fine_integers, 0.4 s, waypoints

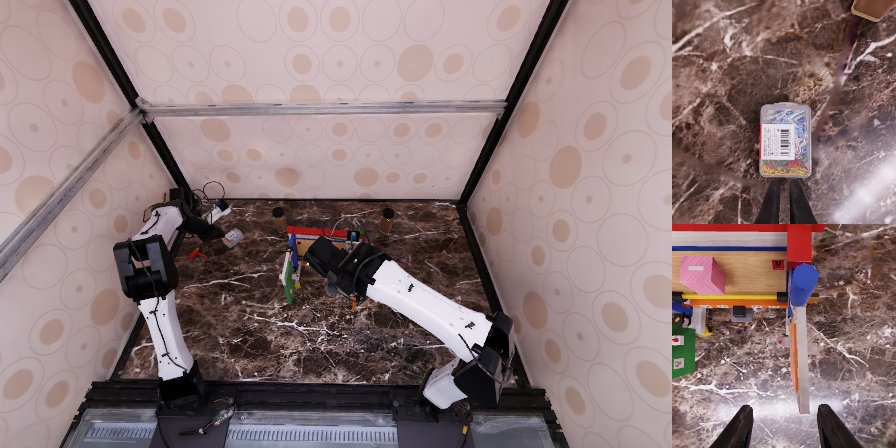R 240 -93 232, 49 -4 -87, -9 -100 -1, 45. L 513 369 68, 37 -33 -87, -65 -76 1, 9. Camera -121 -72 885, 64 2 -77, 2 -100 -1
23973,-9316,23192,30192,-1380,7926,4525,51303,36876,6815,26881,-9977,7131,919

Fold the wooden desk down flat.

27723,-5728,24089,30165,-1270,8031,4560,51308,36886,6823,26882,-9979,7138,7088
